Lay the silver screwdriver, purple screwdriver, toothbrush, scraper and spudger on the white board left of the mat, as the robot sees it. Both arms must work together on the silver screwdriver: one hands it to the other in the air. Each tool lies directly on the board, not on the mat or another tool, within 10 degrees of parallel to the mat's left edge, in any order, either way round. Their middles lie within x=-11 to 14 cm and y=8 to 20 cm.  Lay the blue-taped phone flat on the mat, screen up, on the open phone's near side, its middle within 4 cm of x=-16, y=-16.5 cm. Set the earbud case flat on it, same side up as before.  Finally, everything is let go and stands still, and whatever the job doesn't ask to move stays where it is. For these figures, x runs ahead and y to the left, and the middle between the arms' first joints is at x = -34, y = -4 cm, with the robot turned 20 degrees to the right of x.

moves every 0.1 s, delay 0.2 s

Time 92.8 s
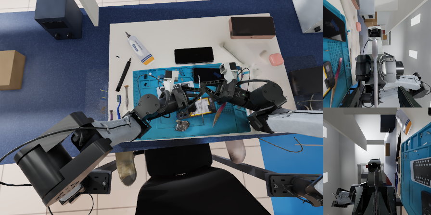C578 R532619294406500535499600498004 L531617286595503531502400504056

L500501500500500500460
L500500499500500500460
L500500499500500500463
L500500499500500500482
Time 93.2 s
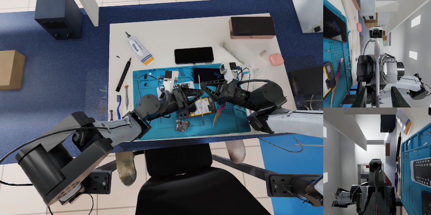C578 R532618294406500535499600498004 L531617286595503532502400504027

hold
R500502500
hold
R500502500
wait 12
R501501500500500499518
R502501500499500499518
R504501500499500500513 L498499500
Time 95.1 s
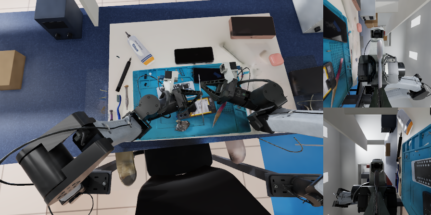C578 R532618294406499535499600499006 L531618286595503532502400504004

R507498500 L495499502
R510498499 L484500502
R513498498 L473500502
R517499499500500500500 L466498505501500502497
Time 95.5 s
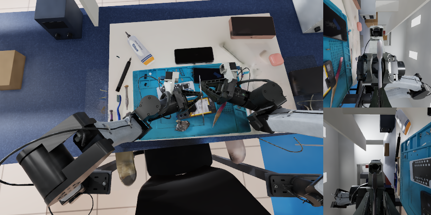C578 R532619294406500535500600498021 L531618285595504532502400505004

R519501498500499499500 L463495509502500502497
R519503497504495495505 L464495509503501505496
R518505497507492491505 L465500508503502508497
R516506497511488488507 L465501507504502511497
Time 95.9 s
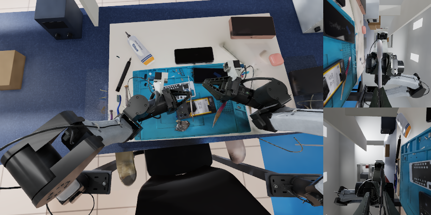C578 R536618296406500535500600500022 L521620287594507534505400508004

R513502498516485487505 L466499507506502513497
R509496501521483487508 L466499507507502515497
R507491503524482488506 L466498508508502517496
R506489505527481489508 L466499509509502520497
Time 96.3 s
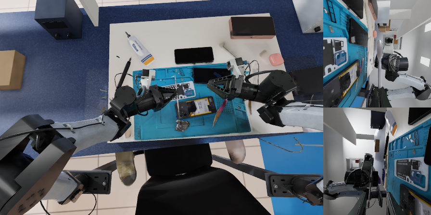C578 R541624297405515526516599504031 L510623290591522535519402512004

R506490506527481489506 L466498510510503522496
R505491507528481489508 L468493514511503523497
R505491508529481490505 L470487520514503522497
R504491511530481491507 L470484525516503522497
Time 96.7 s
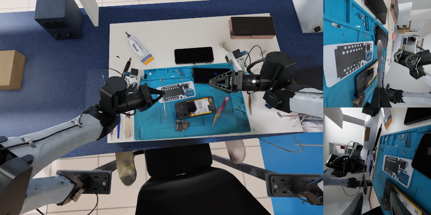C578 R544625299405530511531593520042 L498629290582547532543412518004

R504496513529481490506 L467487526515501524497
R504503514528482489508 L465491527514500525497
R504513515526482488506 L465491528513500526497
R505521516524484486508 L464492529512500526497
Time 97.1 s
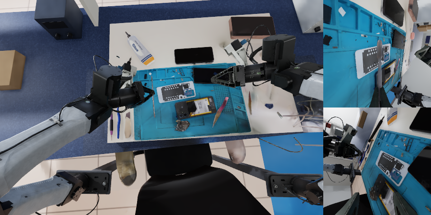C578 R545621302409542501537581546052 L488631292569566530565425515004

R506523518523484486505 L462493529512500527497
R506522518522485485507 L461495528511500527496
R505522517522485485505 L460499527510500528496
R505523516521485484508 L459502527508499528497
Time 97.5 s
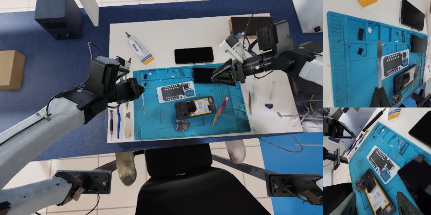C578 R546622306418557494538561570063 L476632296547582533584448511004

R506524516519485483506 L458506526506499528497
R505525514518485483508 L457509524505498527497
R504526512518484482506 L457509523504498525497
R504526511517484482508 L457509522503499522496
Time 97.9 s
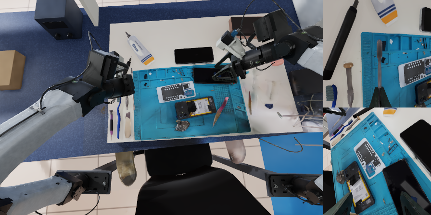C578 R548623311428569496535542584071 L467633300527589537594467510004

R504527511516485482505 L456509522503499520497
R505527511515486482508 L458510520503499516497
R505527509513488483506 L462510518502500514496
R504525507510490486500 L470509515501500510496
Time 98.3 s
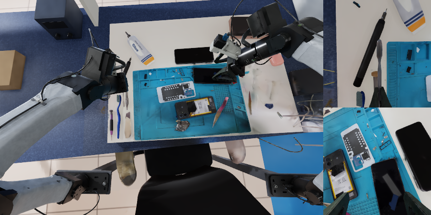C578 R549626314441581500525519595082 L456636304508592539598486511004

R505523506507492487505 L475509513501501508497
R504522505505493489505 L478508512501501506496
R503522504504495490500 L480509510500501505496
R502522502503496492500 L481511507499501504497
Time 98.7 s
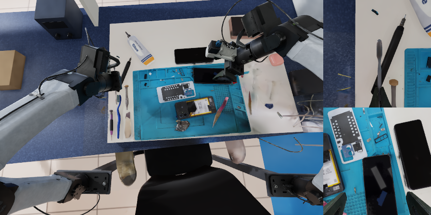C578 R550627317452587505515503599089 L449638307501591541599494511004

R502521501502496492500 L483511506499500504497
R501520500500498494500 L486510504499500504496
R501521502500498495500 L489510502498500503497
R501522503500498495500 L490509502498500503496
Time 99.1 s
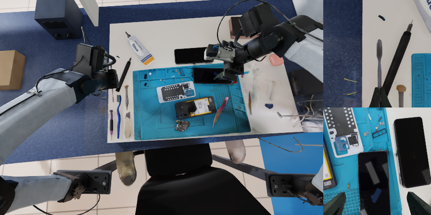C578 R551629318458590509509495599090 L445639309499591542599495511004

R501523504500498495500 L490509501498500503497
R500521503499499496500 L491508502498500503496
R499518501499500497500 L491508502498500503497
R498516500 L492506502
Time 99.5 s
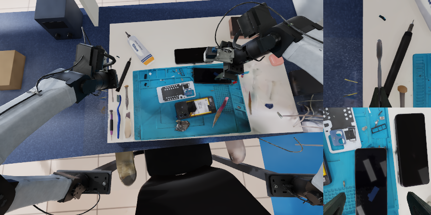C578 R552630319461591510506492600090 L445639309499591542599496511004

R498516499497501498500 L496502502
R497516498497501499500 L498499502
R497516499497501499500
R498514498497502499500
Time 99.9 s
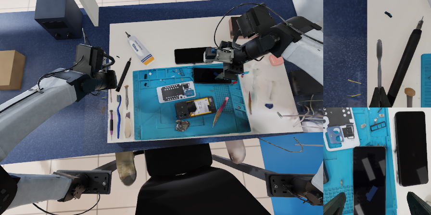C578 R552631319462592510505491599090 L443641309497592540599499511004

R499510498497502499500
R500505500 L501499502
R500502500 L501499502
L501498501
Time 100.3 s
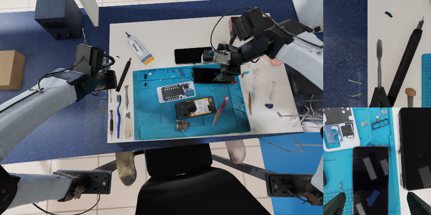C578 R551634319463592508505493600090 L443641309497592540599499511004

L501498502
L501498502
L501498502
L500498501
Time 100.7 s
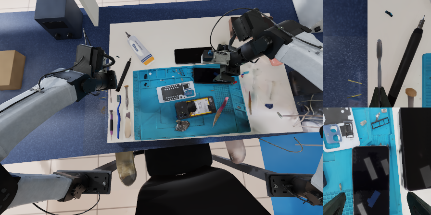C578 R551635319463593508506494600090 L443642309497592540599499511004

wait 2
R499506498499499500500 L501505499499500500496
R498513497498499499500 L502511498497499500496
R498513496 L502511497
R499515496497499499500 L501513496497499500496
R500514496497500499500 L501512496497499500496
R501514496497500499500 L501513495496500500496
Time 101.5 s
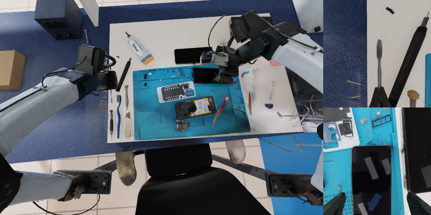C578 R551637319464593507506495600090 L443644309496592538599500511004

R501512497 L501512495496500500497
R501511496498500499500 L501511495497500500496
R501512496497500499500 L501510495497500500496
R501511495497500498500 L501509495
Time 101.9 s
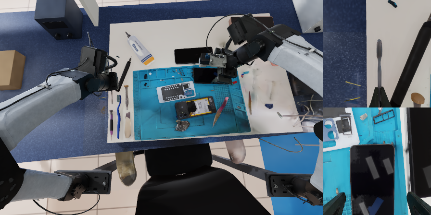C578 R551640318464593505506496600090 L443646309496593536599500511004

R501512495497500498500 L501509495
R501509496 L501509495497500500496
R501506496 L501509495497500500496
R502506496 L501509494497500500496
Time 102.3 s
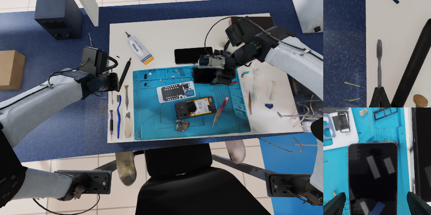C578 R551643318465594504506498600090 L443648309495594535599501511004

R502506496 L501507495
R502506496 L501505495
R502506495 L501505495
R502506495 L501505495
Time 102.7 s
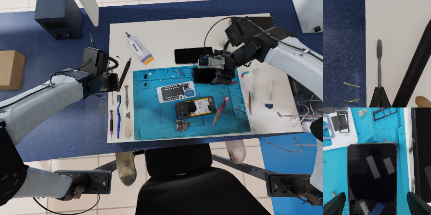C578 R551643318465594504506498600090 L443649308495594534599501511004

R502506495 L501505495
R502506495 L501505496
R502504496 L501505496
R501501498 L501504496
L501503496
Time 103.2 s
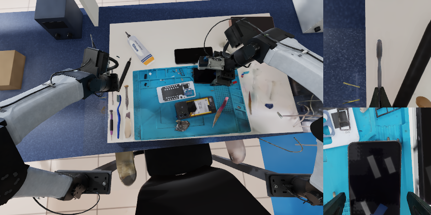C578 R551644317466594503506499600090 L442649308495594534599501511004

L501502496
L501502497
L500502497
L500502497
L500502497
L500502497
L500502497
L500502497
R500499500499500500460 L500501497499500500514
R500499500499500500460 L500501497499500500512
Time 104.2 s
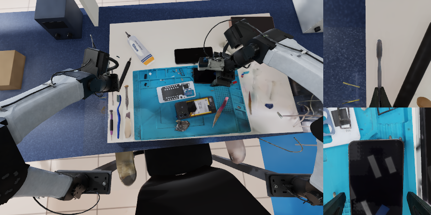C578 R552645317466594503506499600090 L442650308495594533599501511004

R499498501500500500460 L500500498499500500508
R499498501500500500460 L499498498
R499494501501500501460 L499492498501500500500
R499489502 L500486498503500499500
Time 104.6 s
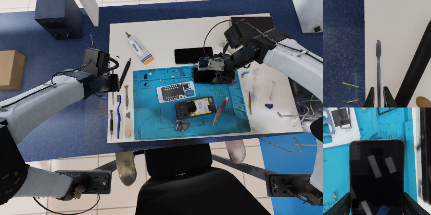C578 R552645317466594502506500600071 L443650308495594533599501511015

R499474501504500503490 L500472498506500499500
R498459502507500505490 L501457501510500498500
R497456492507500505490 L502448503511500498500
R496455483506500505490 L502447501509500498500
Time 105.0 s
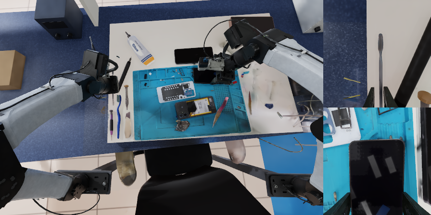C578 R552644316466594502506500600071 L442647305495594534599501511015

R493460476506500504490 L501454495506499499507
R491467473505500504490 L503455493506499500507
R492474471504501504490 L505454492507500500512
R493477472504502504490 L504453491508500500509
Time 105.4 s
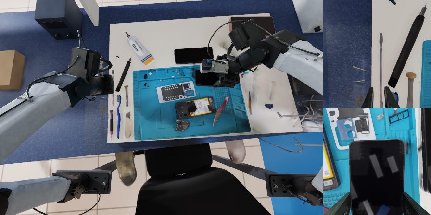C578 R551638310465594504506498600071 L442637302496593536599500512020

R495477472503503504490 L503455489509499500516
R494477472503503504490 L502457487508499501512
R494478472504503504490 L501461483507499501518
R493480472504504504490 L500465480506498501512
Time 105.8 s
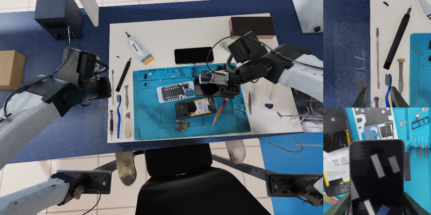C578 R549636299465593504506498600071 L443627296497593538599499511038

R494482471503504504490 L500467479507498502518
R494483471503504504490 L500468478506498502512
R495484472503504505490 L499470477506498502518
R495485472503504505490 L498470477506498501512
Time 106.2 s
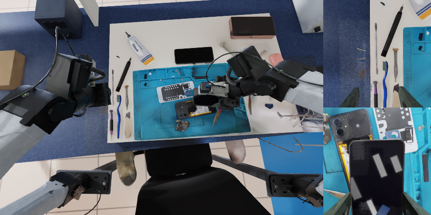C578 R547635287464593505508498600071 L444618286497592540599499510064

R495487471503505504490 L499470477506498501515
R494488471503505504490 L499471477506498501509
R494490471503505504490 L499471477506497501510
R495490472502505504490 L499470478506497501506
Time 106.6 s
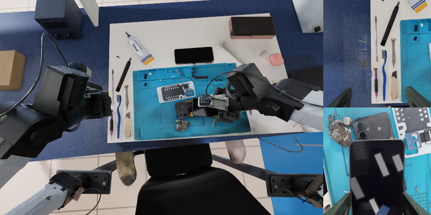C578 R546635277463593506510498599071 L445612278496591541600500510083

R496492473502504504490 L499468479506497500505
R495493474502504504490 L500466482507497499500
R496492484503504504490 L500468493509497498500
R497493486503503504490 L500472502509497498500
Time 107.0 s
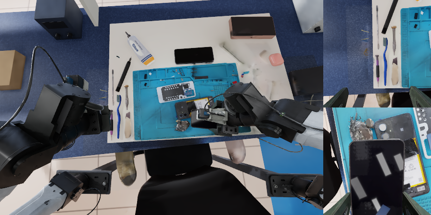C578 R544636267462592506512498599071 L445609267494592538600503509091

R497493488503503504490 L499478506508497499500
R497494487503503504490 L499480507507498499500
R496493491503502504490 L500481507507499499500
R497492494503502504490 L500481507506499499500
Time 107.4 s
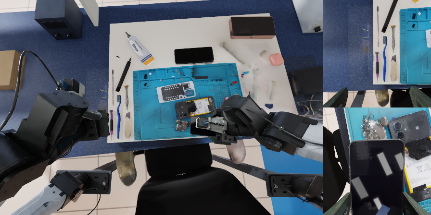C578 R544638260462592507513498599071 L445606265494591540599502511091

R497492495503502504490 L499485505505499499500
R497492495503502504490 L499490502504500500500
R497492495503501504490 L499496500
R497492495503501504490
